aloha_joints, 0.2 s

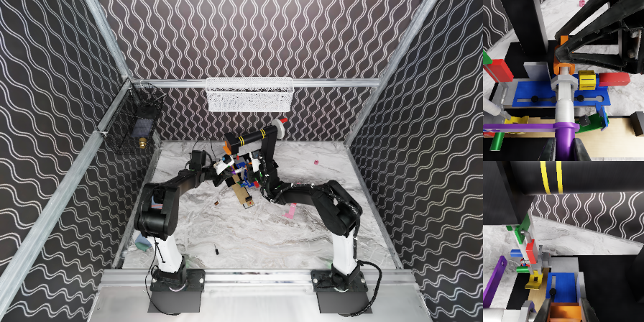R joints 39 117 67 32 12 5, 464 25 142, 85 43 -30, 44 -90 -3, 23. L joints -9 104 63 -4 43 39, 425 121 125, 40 -75 -52, -90 -44 -6, 16. Camera -125 62 900, 63 0 -78, 0 -100 0
[-0.156, 1.823, 1.095, -0.062, 0.757, 0.680, 0.17, 0.677, 2.035, 1.161, 0.563, 0.204, 0.091, 0.25]

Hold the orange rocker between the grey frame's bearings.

[-0.170, 1.835, 1.105, -0.049, 0.744, 0.663, 0.00, 0.679, 2.039, 1.156, 0.573, 0.206, 0.089, 0.00]
